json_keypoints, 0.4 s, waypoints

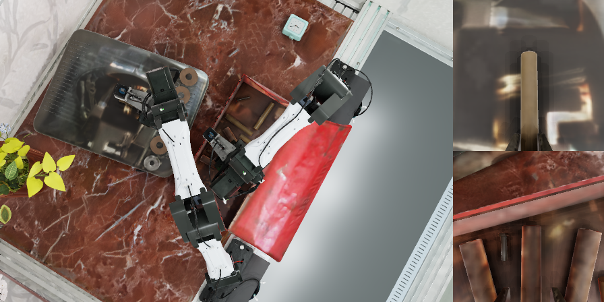R 176 12 41, 42 -12 -90, -25 -97 1, 33. L 427 22 116, 55 10 -83, 16 -99 -1, 13. Camera 102 123 1292, 6 -10 -99, -86 -51 0
{"right": {"points": [125.4, 25.7, 148.6, 182.8, 37.5, 40.6, 169.6, -13.9, 41.0]}, "left": {"points": [360.2, 9.6, 215.6, 429.2, 5.2, 116.1, 423.9, 38.1, 116.5]}}

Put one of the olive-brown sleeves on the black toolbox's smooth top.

{"right": {"points": [126.6, 24.7, 133.9, 183.8, 35.8, 25.9, 170.8, -14.7, 26.3]}, "left": {"points": [360.1, 9.9, 214.9, 427.8, 12.0, 115.2, 424.6, 31.7, 115.5]}}
